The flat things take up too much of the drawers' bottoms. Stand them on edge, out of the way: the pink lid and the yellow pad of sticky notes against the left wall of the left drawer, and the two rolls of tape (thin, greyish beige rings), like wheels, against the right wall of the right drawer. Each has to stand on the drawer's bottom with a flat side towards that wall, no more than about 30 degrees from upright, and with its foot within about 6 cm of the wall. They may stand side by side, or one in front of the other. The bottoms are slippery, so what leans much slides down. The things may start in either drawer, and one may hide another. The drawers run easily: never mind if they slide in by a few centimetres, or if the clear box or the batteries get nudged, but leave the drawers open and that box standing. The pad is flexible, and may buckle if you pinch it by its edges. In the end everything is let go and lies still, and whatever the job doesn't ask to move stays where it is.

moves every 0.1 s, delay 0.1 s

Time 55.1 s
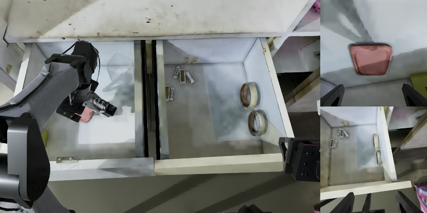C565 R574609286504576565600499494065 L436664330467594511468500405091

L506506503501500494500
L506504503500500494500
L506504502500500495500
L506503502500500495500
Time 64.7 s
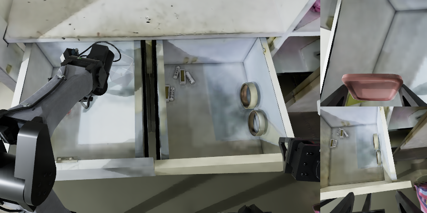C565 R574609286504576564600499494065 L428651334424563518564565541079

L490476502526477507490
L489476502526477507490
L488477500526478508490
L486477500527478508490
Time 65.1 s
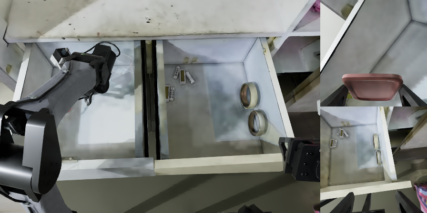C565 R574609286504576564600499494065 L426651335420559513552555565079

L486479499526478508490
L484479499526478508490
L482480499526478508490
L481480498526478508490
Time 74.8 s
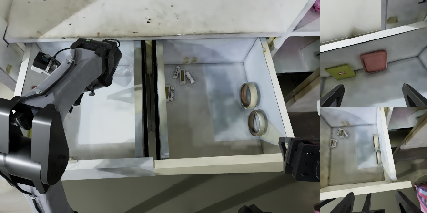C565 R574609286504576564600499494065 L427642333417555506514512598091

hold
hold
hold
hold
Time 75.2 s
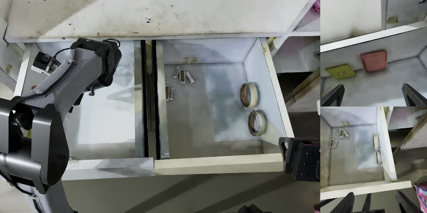C565 R574609286504576564600499494065 L427642333417555506514512598091

hold
hold
hold
hold
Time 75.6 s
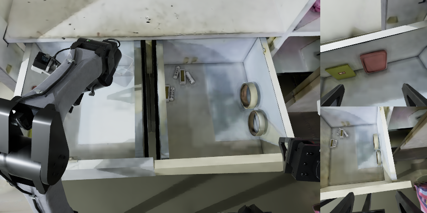C565 R574609286504576564600499494065 L427642333417555506514512598091

hold
hold
hold
hold
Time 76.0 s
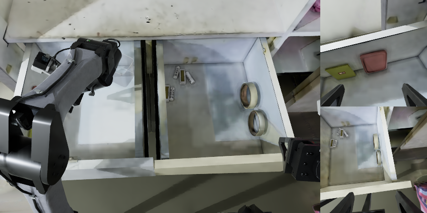C565 R574609286504576564600499494065 L427642333417555506514512598091

done
